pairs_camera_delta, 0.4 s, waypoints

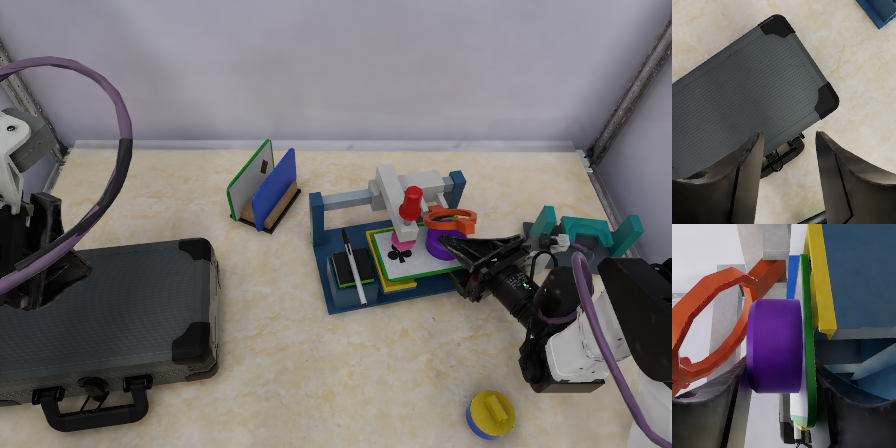R 177 37 747, -52 -66 54, -1 64 77, 34. L -273 34 468, 30 -16 94, 91 34 -23, 38. Camera 719, 2 -61 -79

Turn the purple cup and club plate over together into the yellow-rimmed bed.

R: position x=+1 y=+4 z=+6 rotation rx=+0.8 ry=+0.4 rz=-0.3 grip=-34 | L: position x=+0 y=+0 z=+0 rotation rx=+0.0 ry=+0.0 rz=+0.1 grip=+1
